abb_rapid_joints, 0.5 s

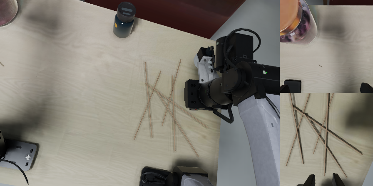R joints 8 69 64 -74 1 -3, 219 -218 167, 18 2 -98, 20 -98 2, 24. L joints 13 77 99 -84 6 11, 279 301 306, 46 1 -89, 2 -100 -1, 92. Camera -7 7 702, 36 -14 -92, 18 -96 22
T_ROB_R: MoveAbsJ [7.7,69.2,64.5,-74.2,1.2,-3.4], vmax, fine, tool0;
T_ROB_R: g_MoveTo 23.7;
T_ROB_L: MoveAbsJ [13.4,77.1,98.5,-83.5,6.2,11.1], vmax, fine, tool0;
T_ROB_L: g_MoveTo 92.0;

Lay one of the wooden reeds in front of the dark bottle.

T_ROB_R: MoveAbsJ [26.5,75.1,45.0,-57.5,0.8,10.6], vmax, fine, tool0;
T_ROB_R: g_MoveTo 23.2;
